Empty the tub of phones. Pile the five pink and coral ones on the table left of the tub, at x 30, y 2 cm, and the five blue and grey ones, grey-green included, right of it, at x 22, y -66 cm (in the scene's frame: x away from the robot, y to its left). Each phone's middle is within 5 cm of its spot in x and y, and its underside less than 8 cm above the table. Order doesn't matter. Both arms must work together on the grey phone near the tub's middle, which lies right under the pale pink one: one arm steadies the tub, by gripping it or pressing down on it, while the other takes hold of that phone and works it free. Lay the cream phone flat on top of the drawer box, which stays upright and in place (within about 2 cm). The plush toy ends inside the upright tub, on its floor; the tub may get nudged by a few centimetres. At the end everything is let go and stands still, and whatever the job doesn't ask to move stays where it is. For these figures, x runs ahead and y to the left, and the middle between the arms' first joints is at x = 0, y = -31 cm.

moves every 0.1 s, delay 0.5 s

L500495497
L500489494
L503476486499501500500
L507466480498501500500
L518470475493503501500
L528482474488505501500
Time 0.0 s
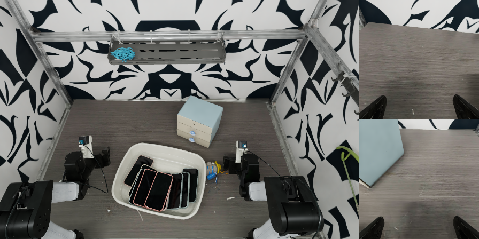C552 R563718366499553585600499502091 L412709369506542591599488498091

L527496479485504501500
L527505478484503502500
L528507476484502502500
L533504473485503502500
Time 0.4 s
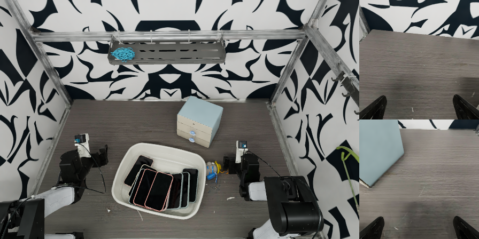C552 R563718366499553585600499502091 L413697365508538592599488497091

L519499481490500502500
L518499482491499502500
L521501481490499502500
L531499477490501502500
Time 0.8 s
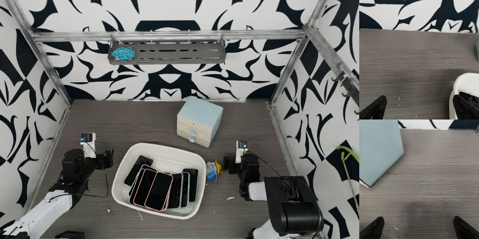C552 R563718366499553585600499502091 L425695358514549586599489489091

L520495484493500501500
L517496484493499501500
L520497482492498502500
L531496478491501502500
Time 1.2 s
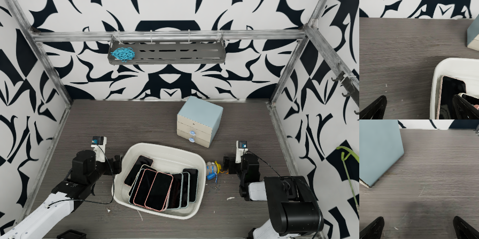C552 R563718366499553585600499502091 L435696352517558579598490486091

L521496484493500501500
L516500484492498502500
L519501482491498503500
L530499478490501503500
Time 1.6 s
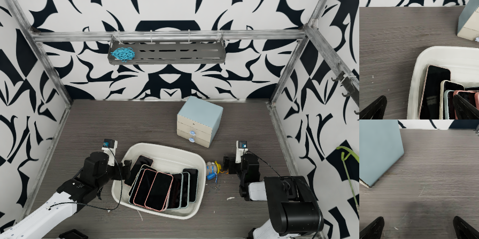C552 R563718366499553585600499502091 L444696346520564574598490482091

L521498484493499502500
L517499484493498502500
L520500482492498503500
L530499478491501503500
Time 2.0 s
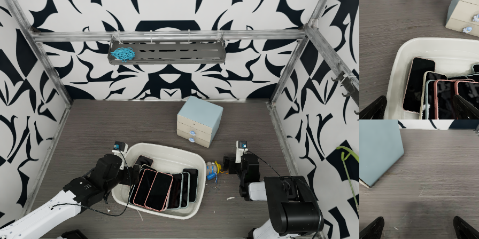C552 R563718366499553585600499502091 L454696340523570567597490478091

L520498485494500502500
L518499484493499503500
L519499483493499503500
L525498482492500503500
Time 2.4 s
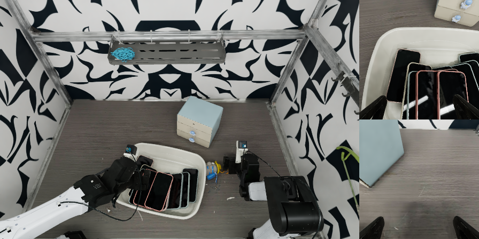C552 R563718366499553585600499502091 L463696334525576561596489474091

L519499484494500503500
L512503488494499503500
L509505489495499503500
L508506491496500503500
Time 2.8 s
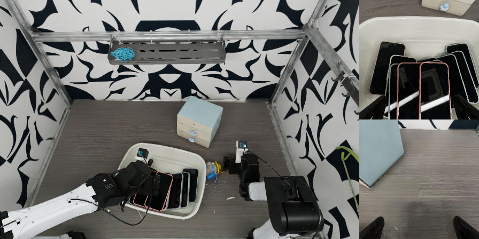C552 R563718366499553585600499502091 L473696328526580554595489471091

L508505491496500502500
L507503493497500501500
L505503495
L503504497
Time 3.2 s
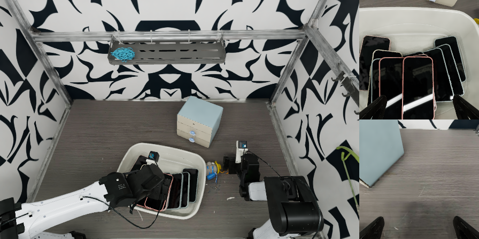C552 R563718366499553585600499502091 L480696324526583549595488470091

L502506498
L502508498
L501508497
L500507497
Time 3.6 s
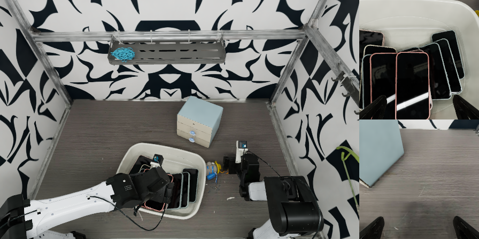C552 R563718366499553585600499502091 L482698322525585546594489469091

L499505497
L499504498
L499504498
L499504498
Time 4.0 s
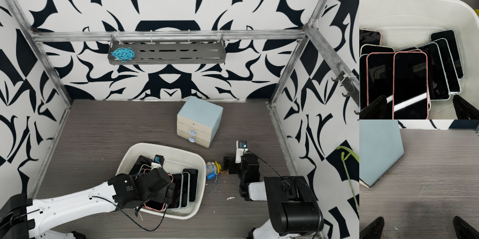C552 R563718366499553585600499502091 L483699322526585546594488469091

L498505498
L498504498
L498504498
L498504497
L498504497
L498504498
L498505497
L498504497
L498505497
L498505497
L498504498
L498504498
L498504498
L498504498
L498504498
L498504498
L498503498
L498503498
L498502498
L498502499
L498501499
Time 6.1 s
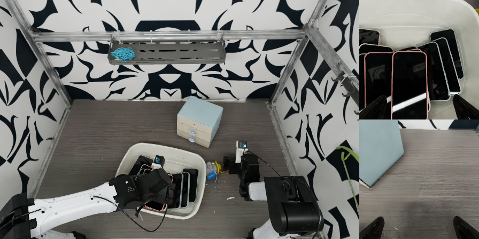C552 R563718366499553585600499502091 L483700321526585546594488470091

L498501500
L497501500
L497505503499500502500
L496508506498500504500
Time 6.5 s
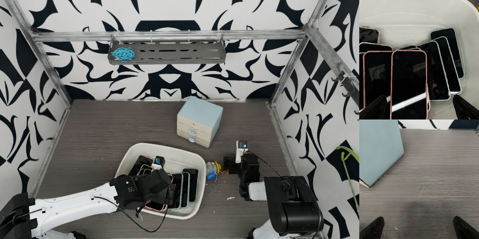C552 R563718366499553585600499502091 L483700321526585546595488470091

L495512508498500505500
L496511510498501504500
L496509510499501504500
L497508510499502503500
L499508507499502503500
L500507506499502503500
L501506504
L501505504499501502500
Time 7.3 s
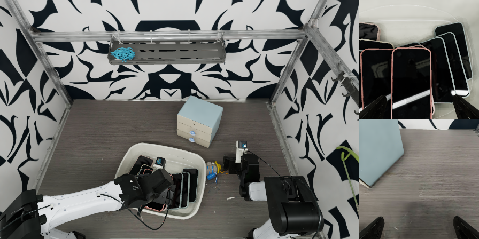C552 R563718366499553585600499502091 L482705322521588543595492471091

L501504505
L500505504499501502500
L501502505
L500500505
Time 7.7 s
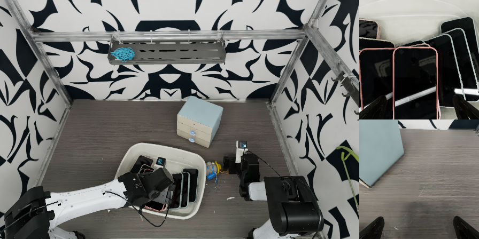C552 R563718366499553585600499502091 L481709323518590541595495470091

L501497505
L501496505
L501496505
L501496506
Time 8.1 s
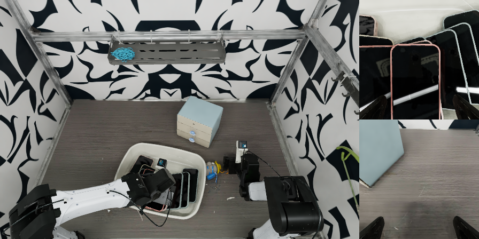C552 R563718366499553585600499502091 L481711322516591539595497470091

L501496505
L501496505
L501496505
L501496505
L501496505
L501496505
L502496504
L503496503
L503497502
L502497502
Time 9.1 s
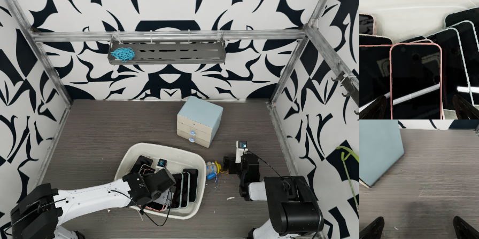C552 R563718366499553585600499502091 L481712323515591539595497470091

L502498502
L502498502
L502498502
L502498502
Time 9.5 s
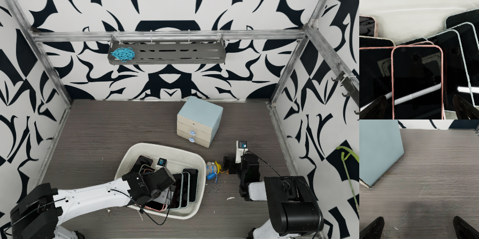C552 R563718366499553585600499502091 L481711323515591539595497469091

L502498502
L502498501
L502498501
hold
L500502500
L500506500499500502500
L499506499
L498508499
L498507499499500502500
L498506499
L497508498498500503500
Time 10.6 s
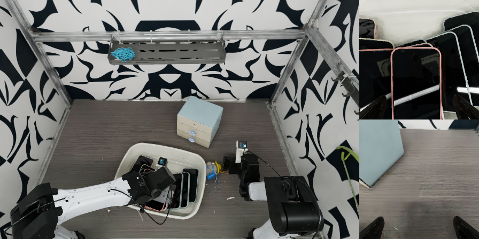C552 R563718366499553585600499502091 L482711324516591539595497469091

L497509498498500503500
L497508498
L498505499
L498502499
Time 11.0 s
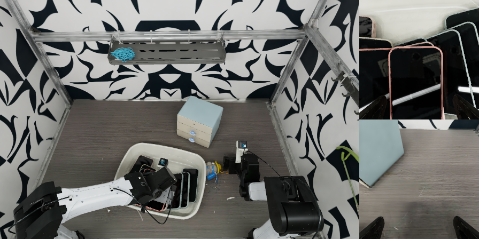C552 R563718366499553585600499502091 L481713324514591538595498469091

L498502499
L498502499
L498502499
L498503499
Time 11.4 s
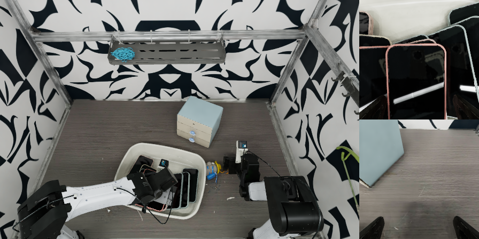C552 R563718366499553585600499502091 L481715324512592537595500469091

L498502499
L498502499
L498502499
L498502499
L498502499
L498502499
L498502499
L498502499
L498502499
L498502499
L498502499
L498502499
L498502499
L498502499
L498502499
L498502499
L499502499
L499502499
L499502499
L499502500500500501460
L499502500500500501460
L501500499500500500460
L501500499500500500460
L501500499500500500460
L501493500501500498490
L502487502503500496490
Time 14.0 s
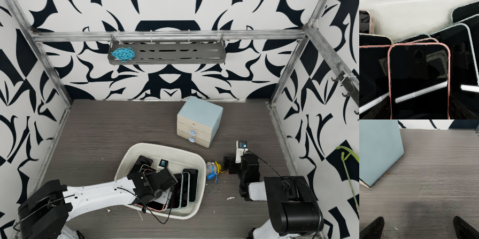C552 R563718366499553585600499502091 L481715324511592537595501469074

L499473505504500493490
L496459508506500490490
L481445512506499491490
L471435516506499492490
L460435517505498495490
L456435516504499497490
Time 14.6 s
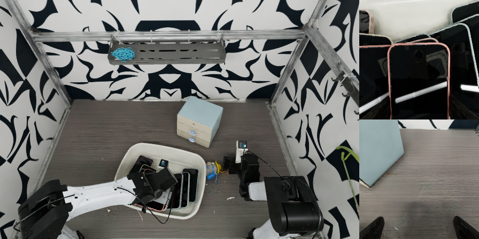C552 R563718366499553585600499502091 L480715324511592537595500469074

L454439514503501497490
L451443513503502498490
L453456511503502499490
L458466509503503499490
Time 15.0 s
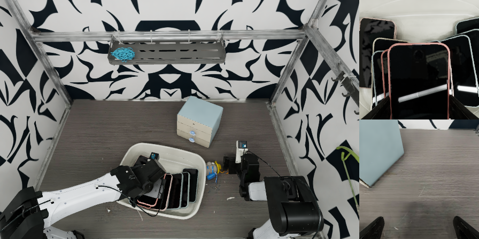C552 R563718366499553585600499502091 L470703328514592538596496474074

L463473508503505498490
L479476507505505497490
L481481510507505497490
L480487513509505496490
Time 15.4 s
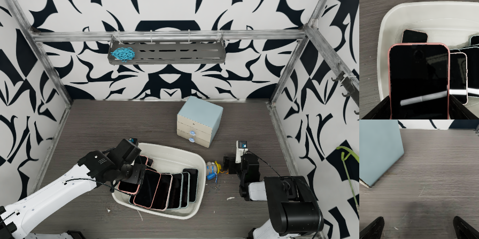C552 R563718366499553585600499502091 L453690333511592537598496479074

L472493517509503496490
L470503518510502498490
L476508519510504498490
L480511522512505498490
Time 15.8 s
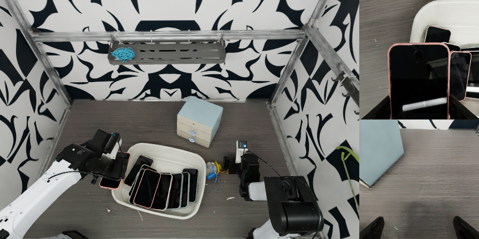C552 R563718366499553585600499502091 L440689334509594533598498480074

L490500521513504497490
L490501524513504498490
L489505526513504498490
L481514526512502499490
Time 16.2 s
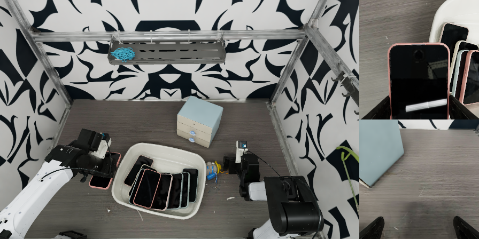C552 R563718366499553585600499502091 L428695336508595531599497483074

L487508523511502499490
L488507525512503500490
L486506529514503500490
L479514529513502500490
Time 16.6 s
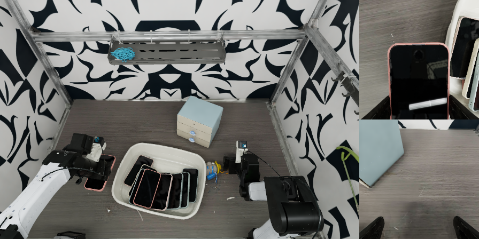C552 R563718366499553585600499502091 L423700338508594532598497482074

L485507525512502500490
L488506526512503501490
L490503527513503501490
L488506525512502500490
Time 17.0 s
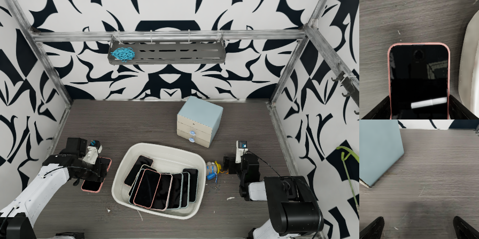C552 R563718366499553585600499502091 L415710340508594532599497484074

L491506522511502500490
L495503522511503500490
L499498522512503501490
L501496519510503500490
